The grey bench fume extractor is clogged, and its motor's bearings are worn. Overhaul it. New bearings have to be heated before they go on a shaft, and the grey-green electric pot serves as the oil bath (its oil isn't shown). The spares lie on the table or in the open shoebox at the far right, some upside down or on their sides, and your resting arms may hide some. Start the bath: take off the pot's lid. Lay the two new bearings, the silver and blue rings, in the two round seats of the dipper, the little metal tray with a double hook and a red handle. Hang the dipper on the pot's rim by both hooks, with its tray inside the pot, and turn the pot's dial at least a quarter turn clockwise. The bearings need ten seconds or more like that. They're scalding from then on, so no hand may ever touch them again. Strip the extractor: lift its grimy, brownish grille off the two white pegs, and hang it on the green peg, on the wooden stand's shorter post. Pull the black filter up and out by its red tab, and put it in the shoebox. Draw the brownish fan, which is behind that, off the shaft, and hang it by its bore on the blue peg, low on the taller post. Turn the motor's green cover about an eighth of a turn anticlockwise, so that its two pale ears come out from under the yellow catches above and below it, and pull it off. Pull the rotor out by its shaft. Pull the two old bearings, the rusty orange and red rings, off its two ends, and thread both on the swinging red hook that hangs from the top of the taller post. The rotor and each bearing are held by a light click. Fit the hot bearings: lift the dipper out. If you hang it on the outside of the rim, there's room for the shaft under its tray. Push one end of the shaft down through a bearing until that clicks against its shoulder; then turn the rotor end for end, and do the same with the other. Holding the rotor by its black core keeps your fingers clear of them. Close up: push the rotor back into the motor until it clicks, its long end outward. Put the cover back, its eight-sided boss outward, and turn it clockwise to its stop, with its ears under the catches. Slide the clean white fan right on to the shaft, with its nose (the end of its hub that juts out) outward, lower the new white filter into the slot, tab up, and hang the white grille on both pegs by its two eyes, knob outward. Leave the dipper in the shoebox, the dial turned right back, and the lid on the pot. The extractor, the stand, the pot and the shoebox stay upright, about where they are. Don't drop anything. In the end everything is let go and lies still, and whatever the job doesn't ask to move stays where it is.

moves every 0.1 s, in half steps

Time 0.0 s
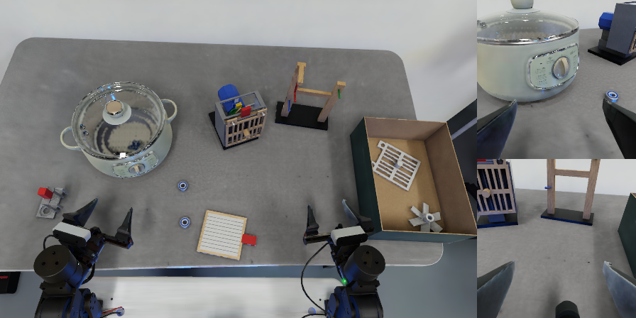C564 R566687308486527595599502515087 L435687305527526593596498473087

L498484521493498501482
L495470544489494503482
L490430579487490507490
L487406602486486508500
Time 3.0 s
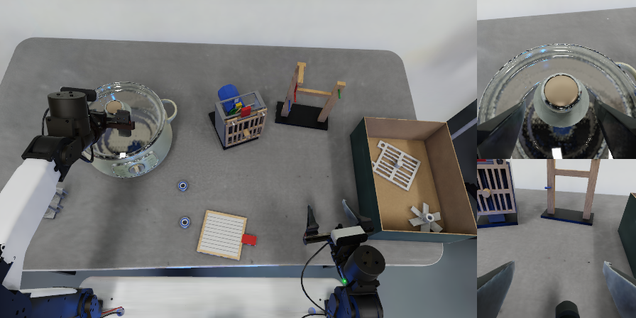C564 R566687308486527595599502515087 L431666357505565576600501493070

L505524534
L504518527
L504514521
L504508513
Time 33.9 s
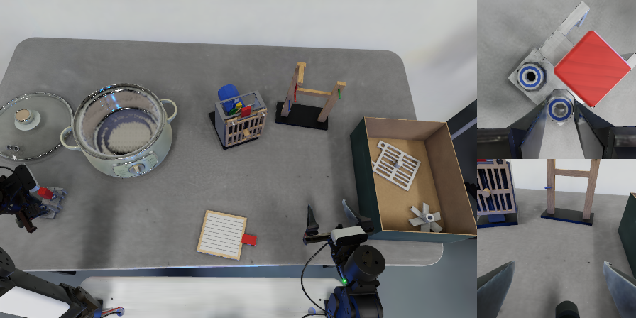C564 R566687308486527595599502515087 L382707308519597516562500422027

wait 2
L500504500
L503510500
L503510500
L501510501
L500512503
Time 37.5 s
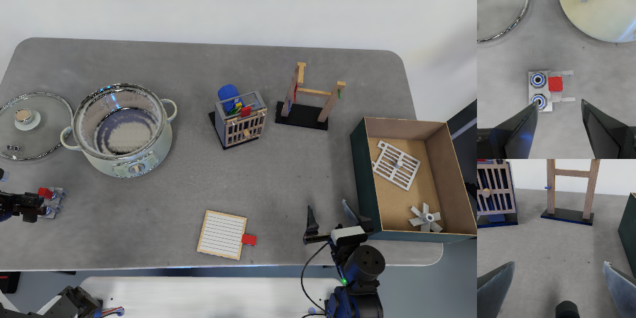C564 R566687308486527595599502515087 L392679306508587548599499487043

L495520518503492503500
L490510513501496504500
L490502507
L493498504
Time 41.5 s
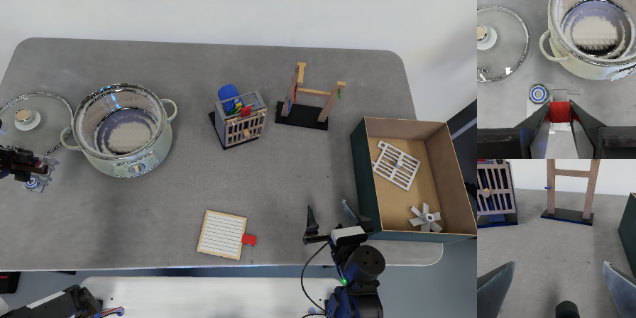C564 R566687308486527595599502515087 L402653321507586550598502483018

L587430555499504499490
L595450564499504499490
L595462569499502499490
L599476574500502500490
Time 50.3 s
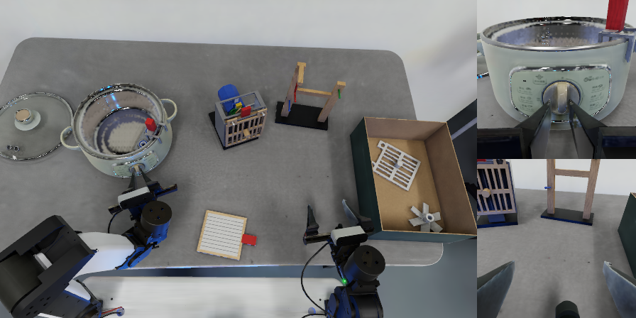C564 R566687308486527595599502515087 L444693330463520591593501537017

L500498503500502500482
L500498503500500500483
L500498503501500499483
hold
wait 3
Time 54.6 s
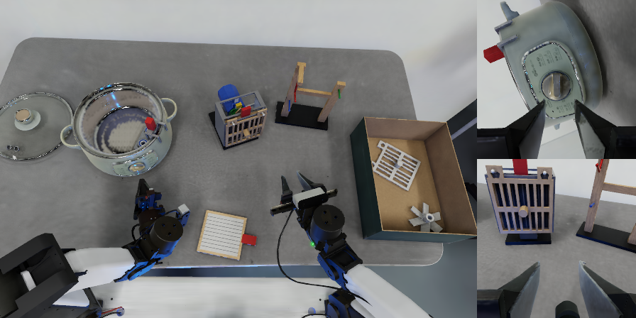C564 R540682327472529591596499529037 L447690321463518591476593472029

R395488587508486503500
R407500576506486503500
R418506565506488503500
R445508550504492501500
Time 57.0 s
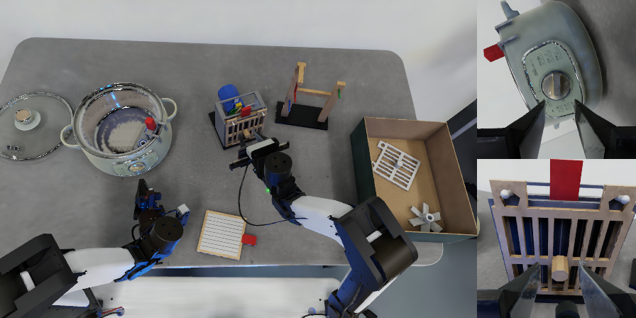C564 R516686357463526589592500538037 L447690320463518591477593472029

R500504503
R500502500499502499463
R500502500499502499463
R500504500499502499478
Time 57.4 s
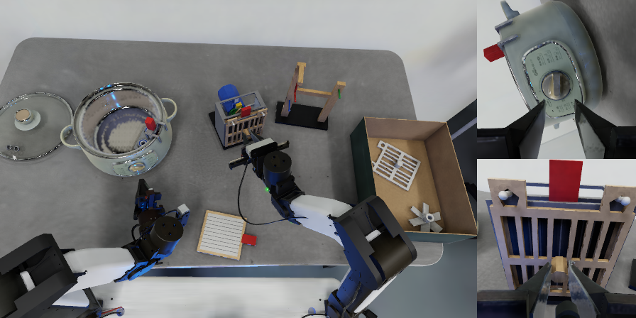C564 R515686358464526590593500538016 L447690320463518591477593472029

R501504499499500499485
R501502499500500500485
R500504500500500500485
hold
hold
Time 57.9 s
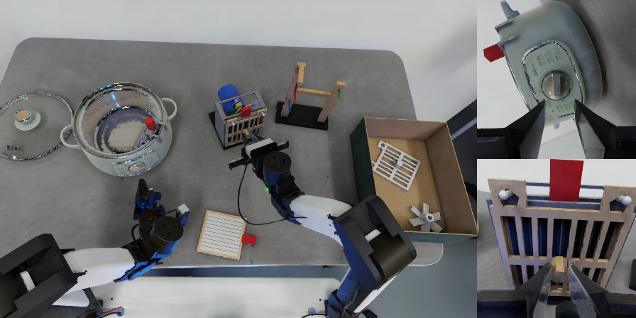C564 R515686358464525590593500538016 L447690320463518591477593472029

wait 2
R501496496
R503492492
R509492480
R512490472
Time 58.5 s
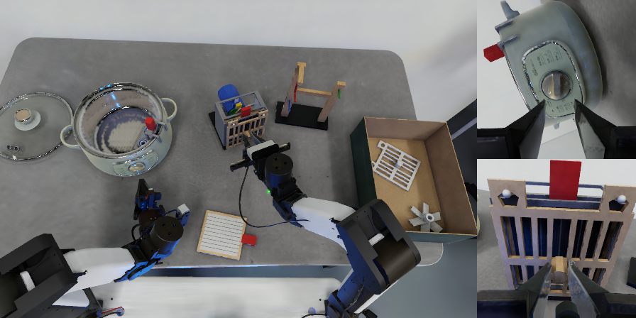C564 R517685355464526589593499538016 L447690320463518591477593472029

R532492469501504496490
R549496470504510490490
R589494483512520480490
R620492495515530472490
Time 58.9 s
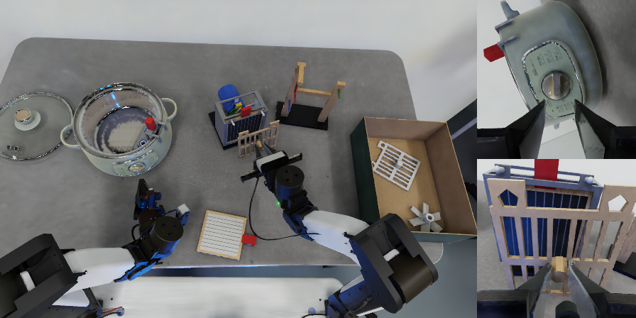C564 R528687349472528592594490532016 L447690320463518591477593472029

R638488508516534468490
R638488514515534463490
R633490525512534463490
R630488536511534462490
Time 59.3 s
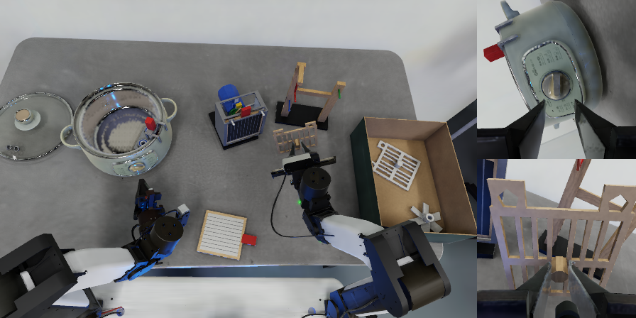C564 R554688352499526597594467510016 L447690320463518591477593472029

R624488547508532462490
R618488556505532462490
R590486550503526472490
R567488541502520479490
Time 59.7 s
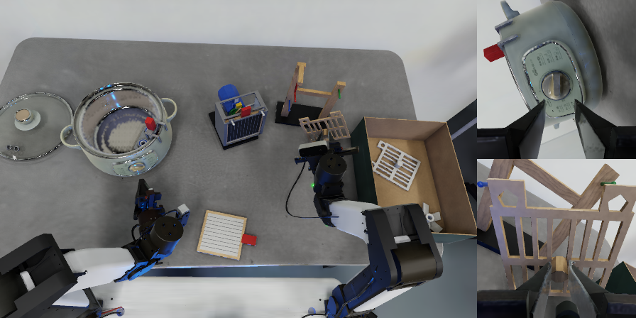C564 R573688362522523595585448493016 L447690320463518591477593472029

R533488540502510487490
R515490541503504494490
R504492535
R502494531
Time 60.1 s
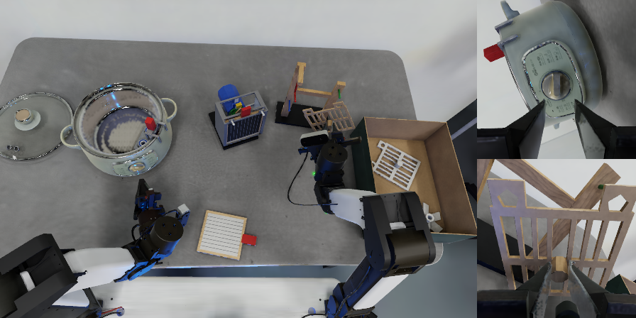C564 R576688368526522594582444491016 L447690320463518591477593472029

R502494520
R501494510
R500492503
R500492503
R500492503
R500490503
R500492503
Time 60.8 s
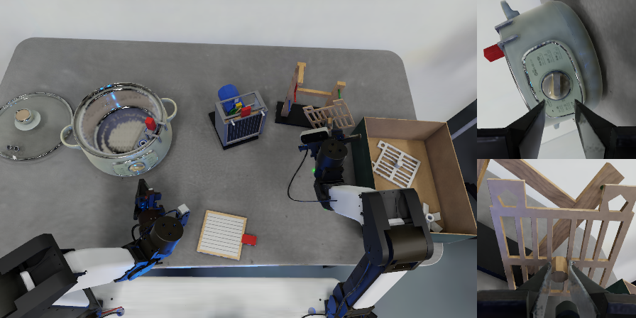C564 R577688370526522594582444490016 L447690320463518591477593472029

R500494503
R499494501
R500496500
hold
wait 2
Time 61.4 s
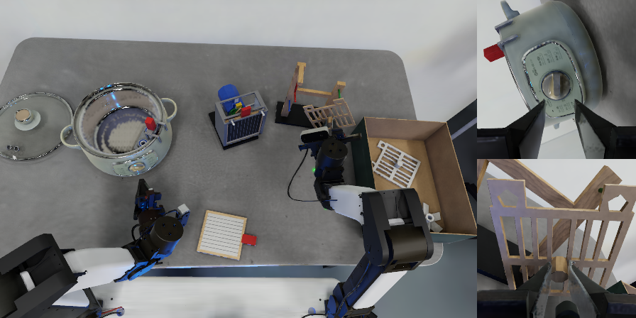C564 R577687370526521594582444490016 L447690320463518591477593472029

hold
R501496504
R500492508500502500490
R500490511
R503498511
R503504511
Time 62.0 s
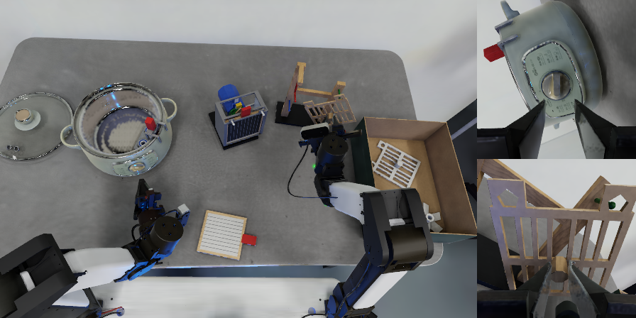C564 R576685372526520594582444489016 L447690320463518591477593472029

R504508516
R504510516
R504510516
R501510516
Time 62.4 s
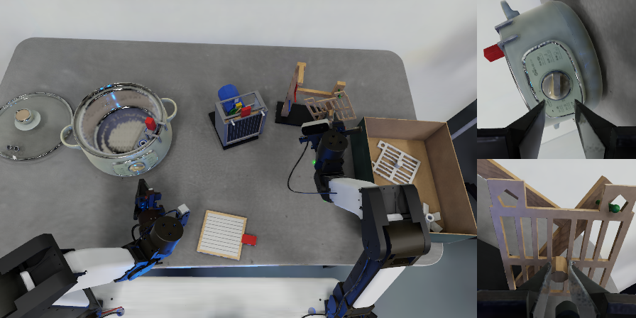C564 R577685375527520594582445488016 L447690320463518591477593472029

R501510516
R503510514
R501510510
R500508503
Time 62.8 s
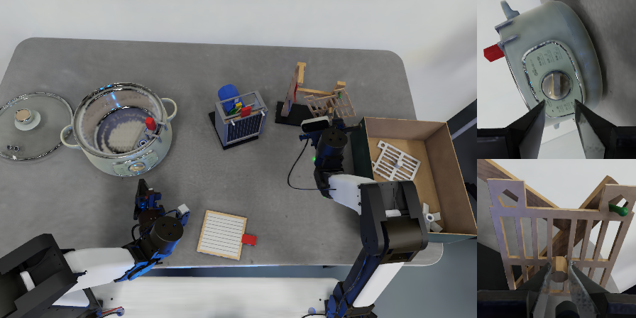C564 R577686377527520594582445489016 L447690320463518591477593472029

R500508500
R500508500
R500508500
R500508500
R500508500
R500506500
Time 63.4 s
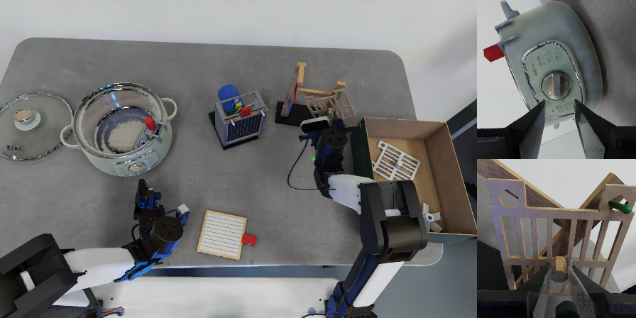C564 R577686377527521594582444489016 L447690320463518591477593472029

hold
hold
hold
R500504503501502499517
R500506503501502499517
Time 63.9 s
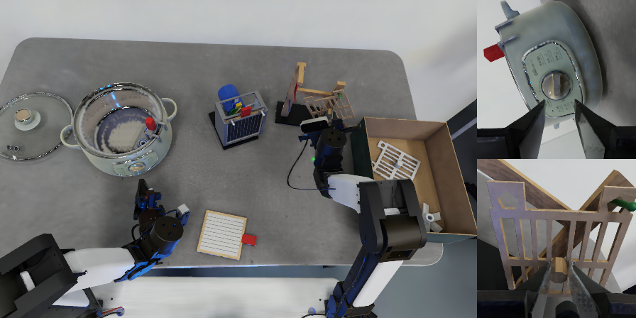C564 R577687378527521594582444489023 L447690320463518591477593472029

R500504500501500499514
hold
hold
hold
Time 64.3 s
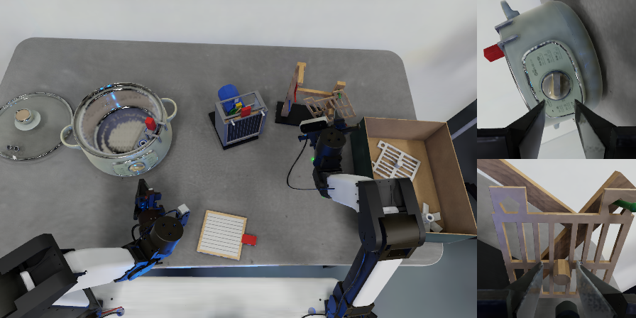C564 R577687378527520594582444489031 L447690320463518591477593472029

hold
hold
hold
hold
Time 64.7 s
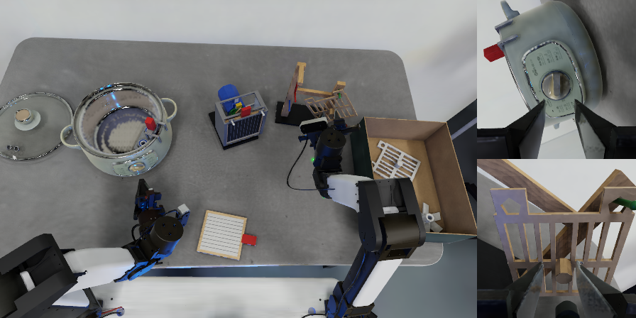C564 R577687378527520594582444489031 L447690320463518591477593472029

hold
hold
hold
hold
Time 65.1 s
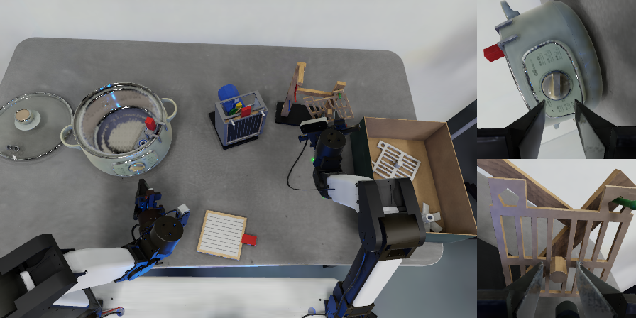C564 R577687378527520594582444489031 L447690320463518591477593472029

hold
hold
hold
hold
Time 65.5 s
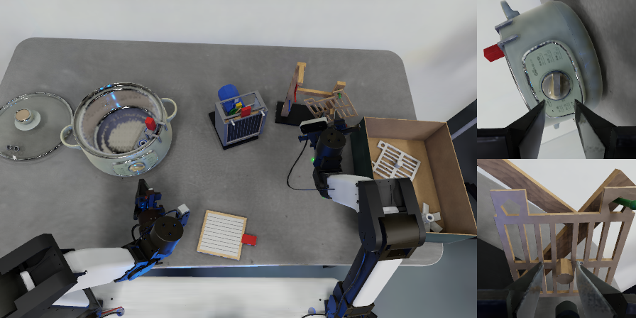C564 R577688378527520594582444489031 L447690320463518591477593472029

hold
hold
hold
hold
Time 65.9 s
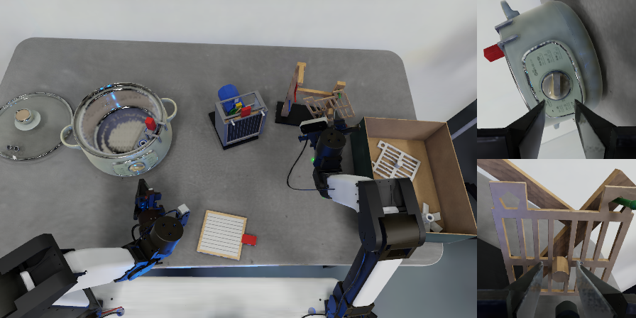C564 R577688378527520594582444489031 L447690320463518591477593472029

hold
hold
hold
hold
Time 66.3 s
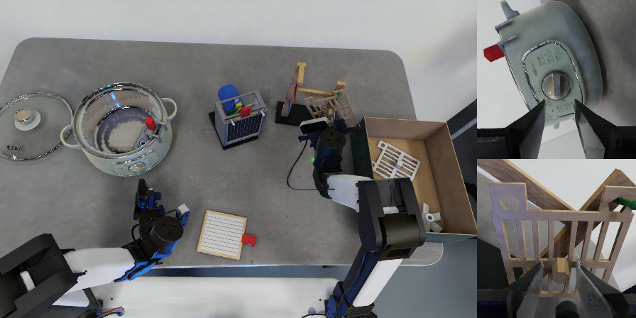C564 R577688378527520594582444489031 L447690320463518591477593472029

hold
hold
hold
hold
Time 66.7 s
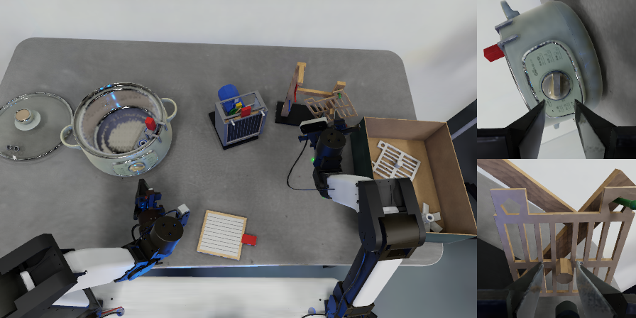C564 R577688378527520594582444489031 L447690320463518591477593472029

hold
hold
hold
hold
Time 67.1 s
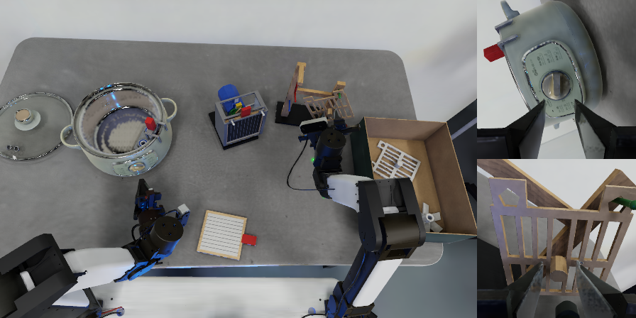C564 R577688378527520594582444489031 L447690320463518591477593472029

hold
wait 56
R493494479
R488490456
R460472444497496508507
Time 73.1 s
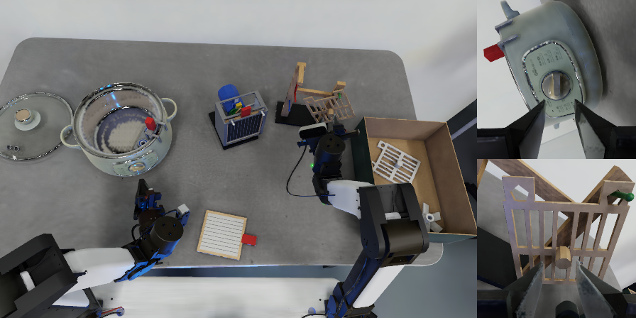C564 R575687372526522594582444490032 L447690320463518591477593472029

R439458442495490515507
R412452449487482524500
R399456456481480529500
R389456460478476532500
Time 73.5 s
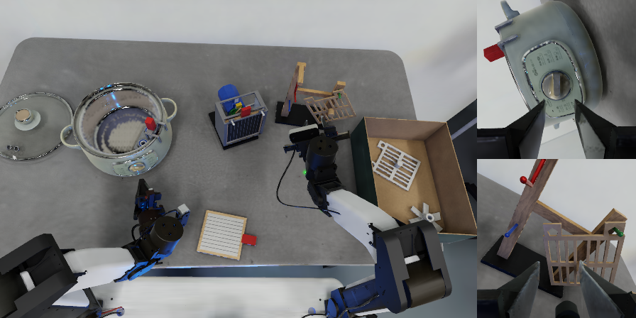C564 R559677363512530595590456503037 L447690320463518591477593472029

R388456459477474534500
R390454459477474534500
R389454457477476534500
R389454457475476532500
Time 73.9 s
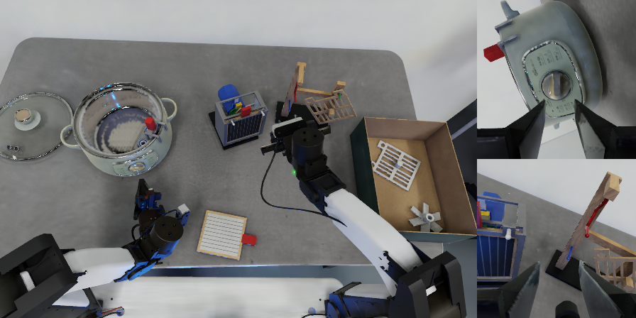C564 R538667357489542590594476522037 L447690320463518591477593472029

R389452457475476532500
R404456462478478529500
R419462465483482525500
R446484488488490517500
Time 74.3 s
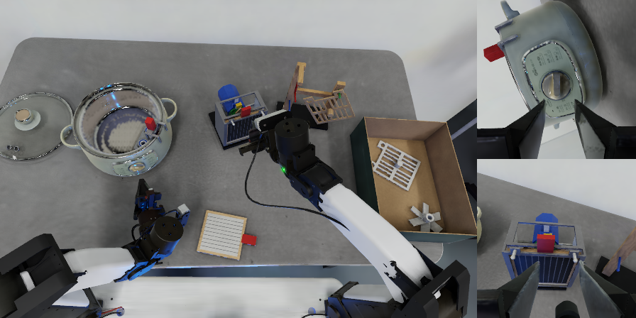C564 R521659351471549582593495536037 L447690320463518591477593472029

R463500508493494510500
R480512519
R487508521
R494498514
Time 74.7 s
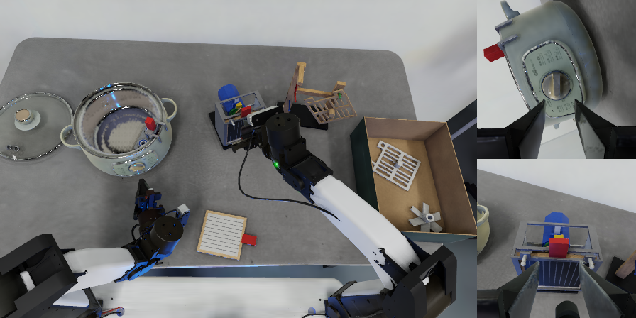C564 R517662354469551580593498538037 L447690320463518591477593472029

R496492507
R497488503
R497490503
R497490500
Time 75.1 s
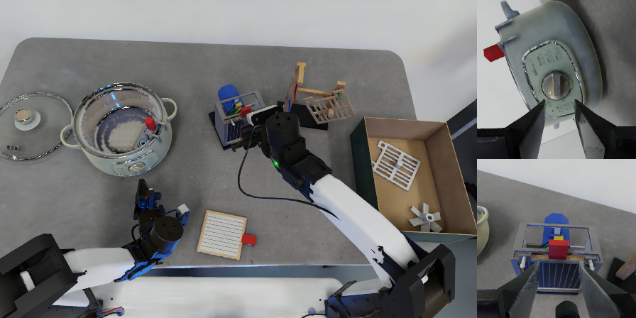C564 R517662354468551580593498538037 L447690320463518591477593472029

R497490500
R499492501
R499494501
hold
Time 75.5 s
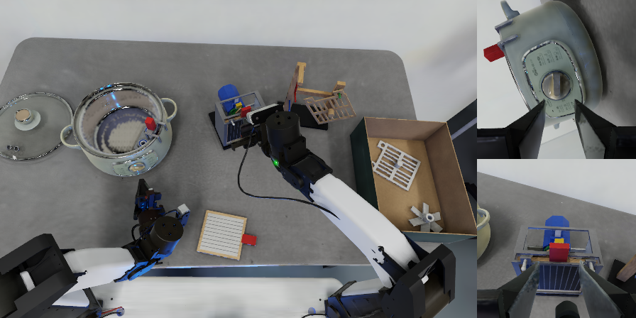C564 R517661354468550580593499538037 L447690320463518591477593472029

hold
hold
hold
hold
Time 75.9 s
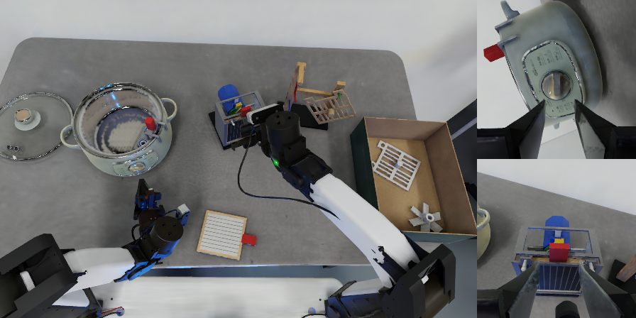C564 R517661354468550580593499538037 L447690320463518591477593472029

hold
hold
hold
hold
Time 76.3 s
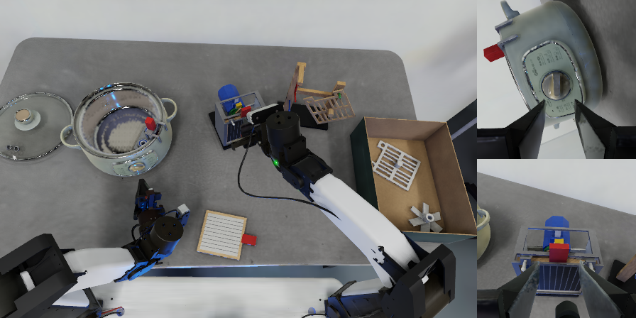C564 R517661354468550580593499538037 L447690320463518591477593472029

hold
hold
hold
hold
hold
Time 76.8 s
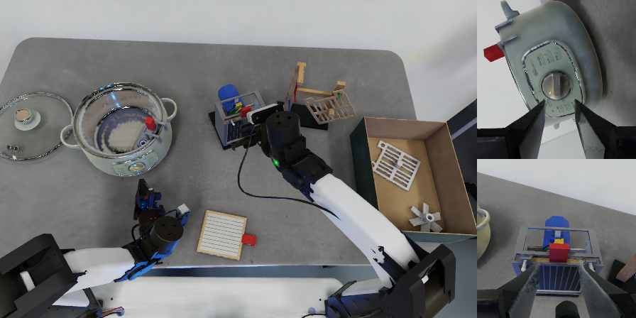C564 R517661354468550580593499538037 L447690320463518591477593472029

hold
hold
hold
hold
hold
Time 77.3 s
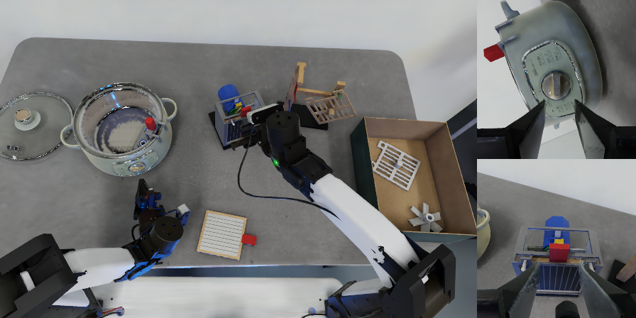C564 R517661354468550580593499538037 L447690320463518591477593472029

hold
hold
hold
hold
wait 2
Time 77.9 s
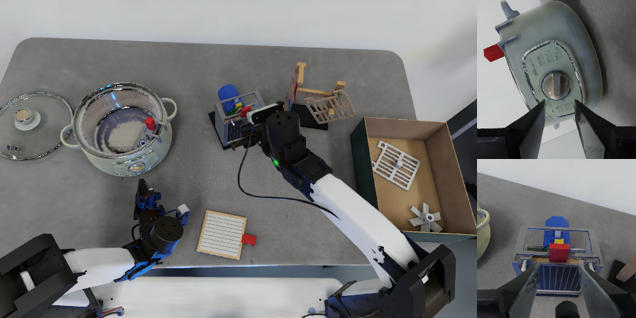C564 R517661354468550580593499538037 L447690320463518591477593472029

hold
hold
hold
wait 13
R495508515500500503500
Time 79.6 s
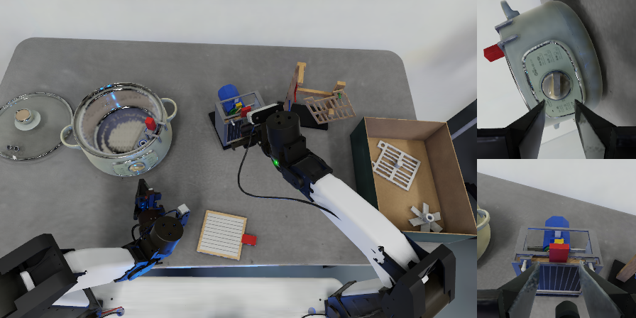C564 R516661355468550581593499538037 L447690320463518591477593472029

R490514530499500504500
R485522539
R485526537
R488520528
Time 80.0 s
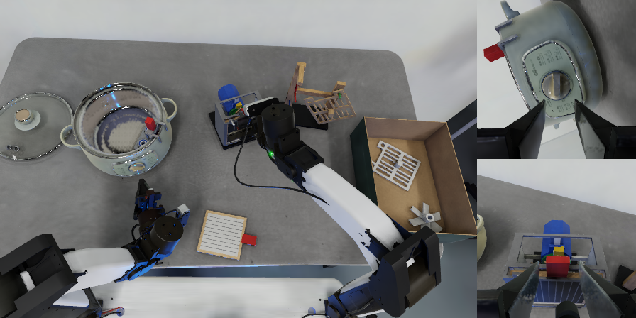C564 R514664361467550580593501538037 L447690320463518591477593472029

R490514521
R496508513
R499506504
R499504501500500500462
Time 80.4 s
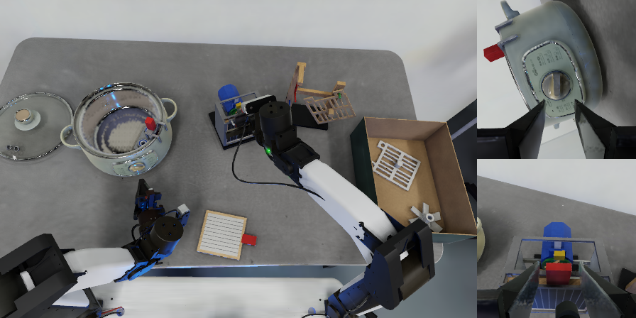C564 R513665363467549580593501538031 L447690320463518591477593472029

R499506501500500500462
R500506500499500499476
R500506500499500499477
R500506500499500499477
R500504500499500499477
R500504500
R500504500
R500504500
R501504499
R501504499
R501504499
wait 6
R500490500
